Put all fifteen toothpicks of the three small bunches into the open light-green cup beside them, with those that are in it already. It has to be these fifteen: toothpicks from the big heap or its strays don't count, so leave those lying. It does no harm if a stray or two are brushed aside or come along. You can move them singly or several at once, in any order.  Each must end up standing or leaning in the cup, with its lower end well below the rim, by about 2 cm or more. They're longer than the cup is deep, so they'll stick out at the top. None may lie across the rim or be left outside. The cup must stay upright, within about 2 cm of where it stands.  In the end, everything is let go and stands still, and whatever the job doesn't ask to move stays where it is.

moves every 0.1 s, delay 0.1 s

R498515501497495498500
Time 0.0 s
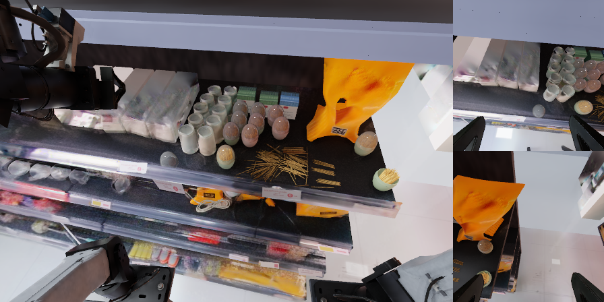C550 R641567330510555583599495491092 L438569347508556583600498491092

R495529502494489497500
R489542502490484495500
R485547502489481492500
R485534502492484491500
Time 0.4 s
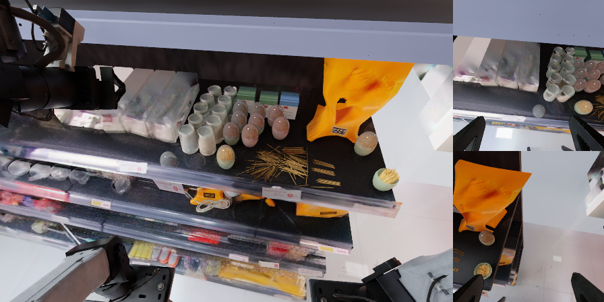C550 R639575329504560580600495500092 L438569347508556583600498491092

R480530502492483490500
R475531502491482489500
R477526502492484491500
R473523500492484489500
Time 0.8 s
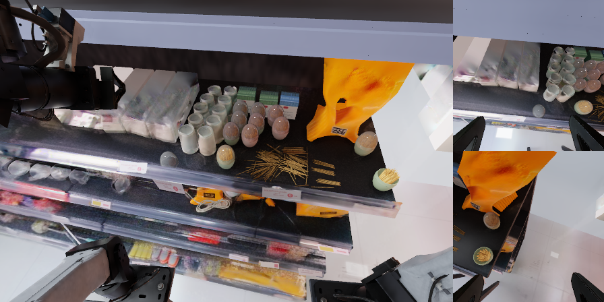C550 R633587330495568573598489517092 L438569347508556583600498491092

R470521498492483488500
R471517499494484489500
R470514498494484487500
R467516498494483486500
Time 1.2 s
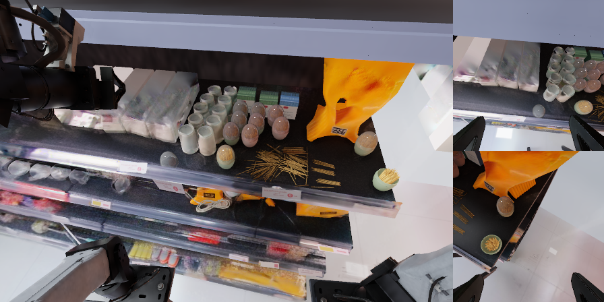C550 R625595330489574566593485533092 L438569347508556583600498491092

R470513499494485487500
R471514498494485487500
R469517498493484486500
R472515497494486488500
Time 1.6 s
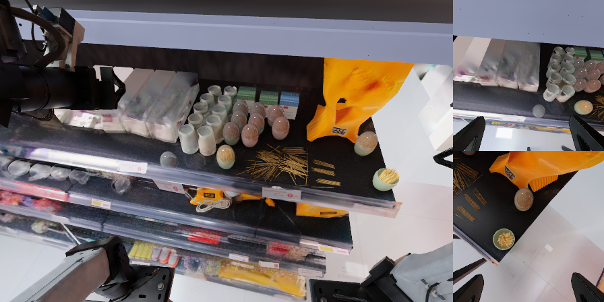C550 R615602329486580558585480548092 L438569347508556583600498491092

R471515498494485488500
R470517498493485487500
R473515498494486489500
R474516498493486488500
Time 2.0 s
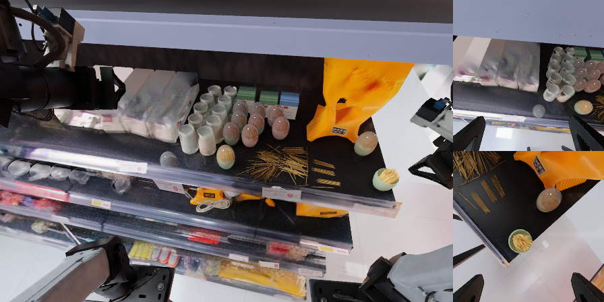C550 R604608329485586548574478563092 L438569347508556583600498491092

R473518499493485487500
R477514499494487490500
R477516499492486489500
R475518501491484488500
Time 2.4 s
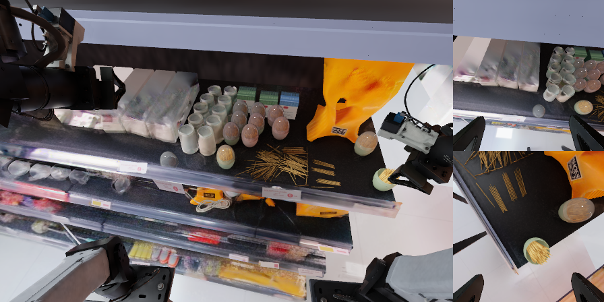C550 R595614329486591539562478576092 L438569347508556583600498491092

R480515501493488490500
R483516502492488490500
R481519504490486490500
R476524506487483490500
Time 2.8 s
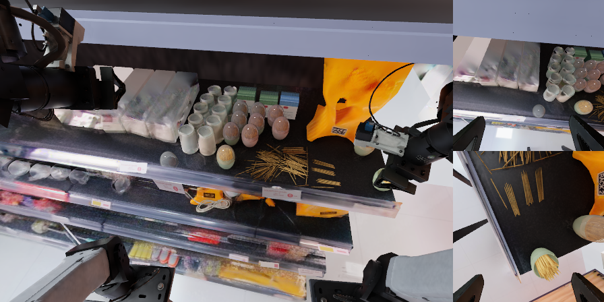C550 R587619330489595528547480586092 L438569347508556583600498491092

R480524507487484490500
R488516506491489491500
R493510509493490492500
R495505512495491493500
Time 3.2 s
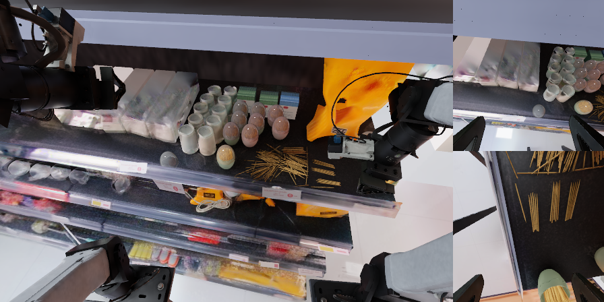C550 R579627330492599512530491595092 L438569347508556583600498491092

R494503515495491494500
R495501514497492494500
R497498511499494495500
R498498510499494496500
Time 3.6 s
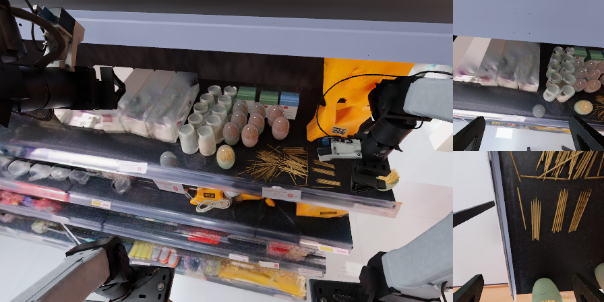C550 R577630333496600505522496597092 L438569347508556583600498491092

R498498510498494496500
R496499511497493496500
R495499511497493496500
R497498511499494497500
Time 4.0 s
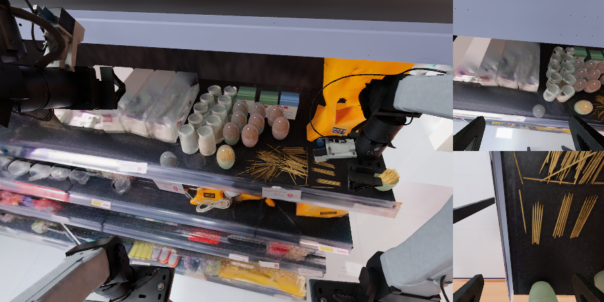C550 R576632334498600500518500598092 L438569347508556583600498491092

R499496509500495498500
R500495507501496498500
R500495507502497498500
R500495507502497498500
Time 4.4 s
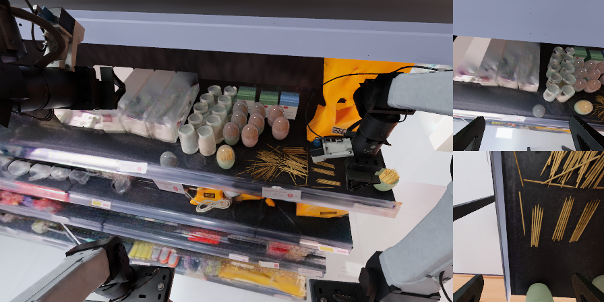C550 R576632335500600498515502599092 L438569347508556583600498491092

R499495507502497499500
R500496506
R500498503
hold
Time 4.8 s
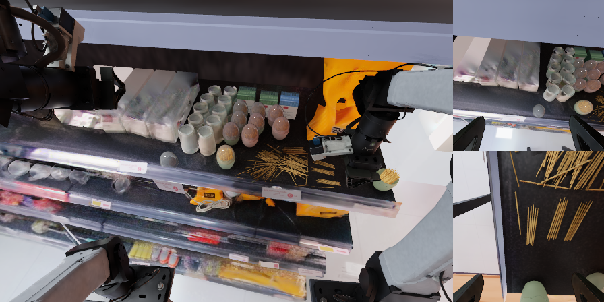C550 R575631337500600500513500599092 L438569347508556583600498491092

hold
hold
R495505510501500500500
R491511520503501500500
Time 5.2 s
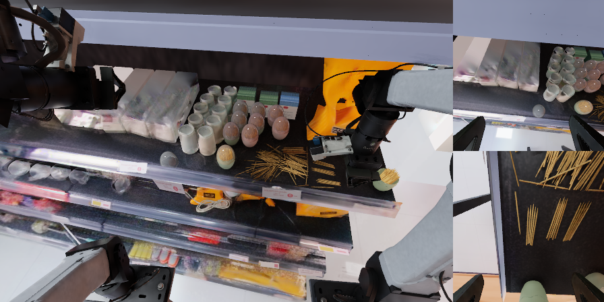C550 R575631337501600500512500599092 L438569347508556583600498491092

R487518524
R486520525502503500500
R487519522501503500500
R489517519502504500500
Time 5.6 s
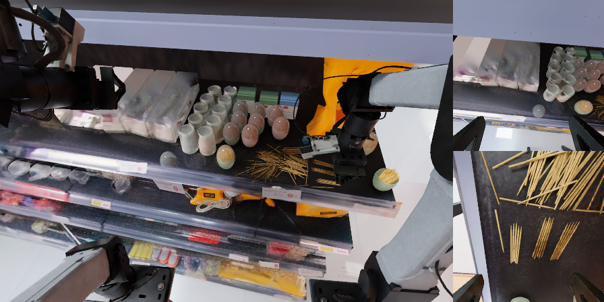C550 R571637344501600501510499600092 L438569347508556583600498491092

R494511513502504500500
R496510509502504500500
R497510509502504500500
R497509507501503500500
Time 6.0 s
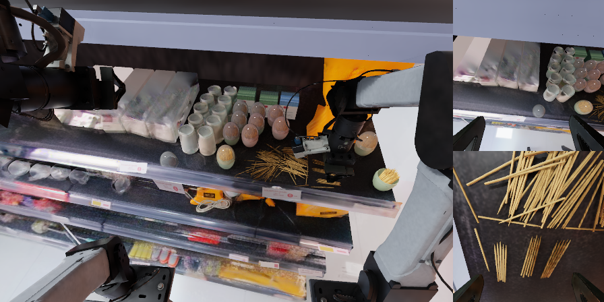C550 R568641348501600502511498599092 L438569347508556583600498491092

R498509505
R499508505
R500506505502502500500
R500506503
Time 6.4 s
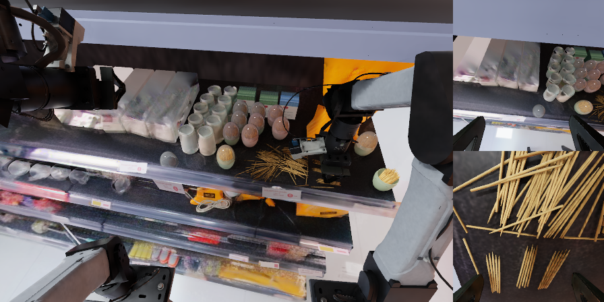C550 R568644349501600501511499599092 L438569347508556583600498491092

R500506501
R500508497499502500500
R500509493498502500500
R500510492497502500500
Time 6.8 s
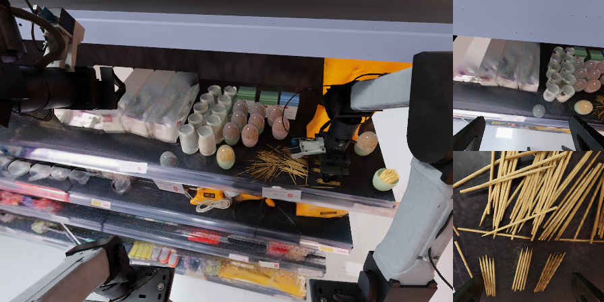C550 R568645350501600502511497599092 L438569347508556583600498491092

R500509492498502500500
R500508493498502500500
R500507493498502500500
R500507492498502500500
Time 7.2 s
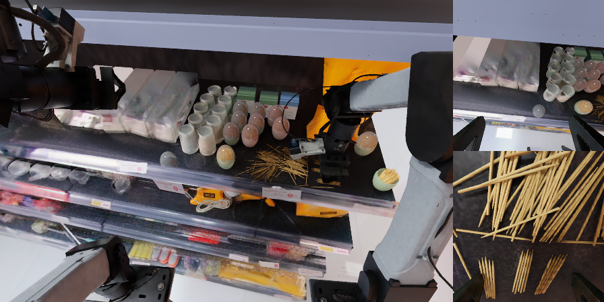C550 R568645350501600502511498599092 L438569347508556583600498491092

R500507493498502500500
R500507493498502500500
R499506493
R499505493
R499505493
R499505493
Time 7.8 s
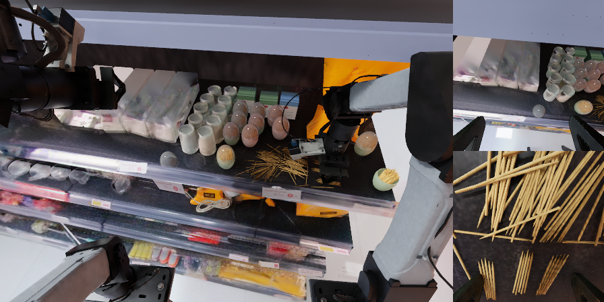C550 R568646350502600502513498599092 L438569347508556583600498491092

R499505493
R499505493
R499505493
R499505493
R499505493
R499505493
R499500495500501501500
R499495497502501501500
R499495497
R499496497
R499496497
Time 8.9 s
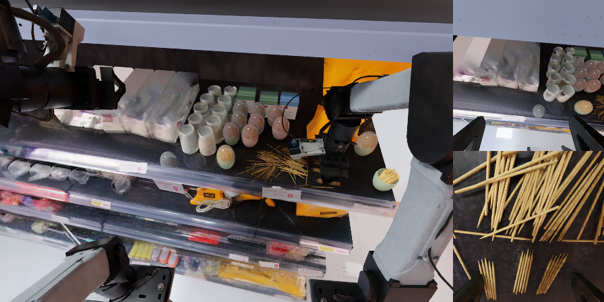C550 R568646350502600503513497599092 L438569347508556583600498491092

R499496497
R499496498
R499496498
R499496499
R499496500
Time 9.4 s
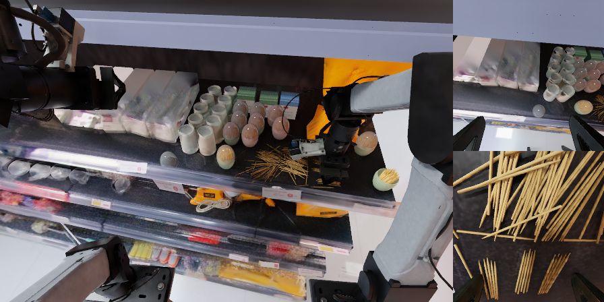C550 R568646349502600503514497599092 L438569347508556583600498491092

R499496501
R499496502
R499496502
R500496503
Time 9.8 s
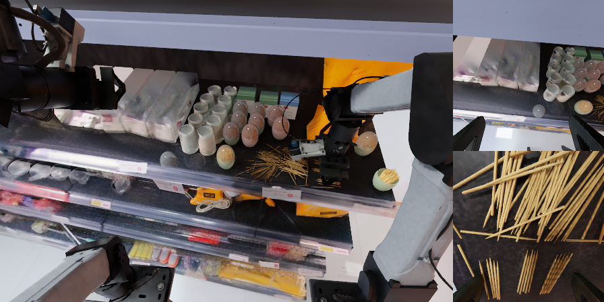C550 R568645349501600503514497599092 L438569347508556583600498491092

R500497503
R501498502
R501498502
R501498502
hold
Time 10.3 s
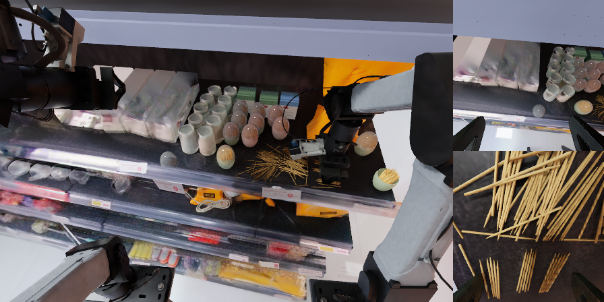C550 R567645349501600504514496599092 L438569347508556583600498491092

R501499502
R501499502
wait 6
R500498500
R500496498501500499500
R500496498
R500497498
R500501496
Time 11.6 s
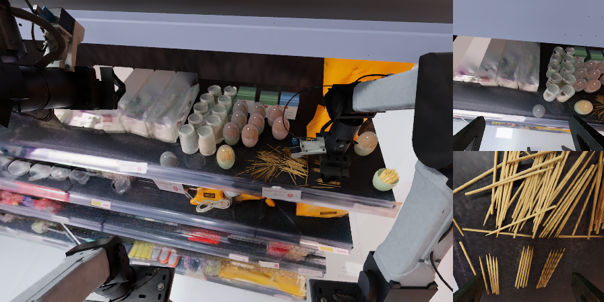C550 R567643349501600506514494599092 L438569347508556583600498491092

R500503496
R500503496
R500503496
R500503495
R500503496
R500503496
R499502497
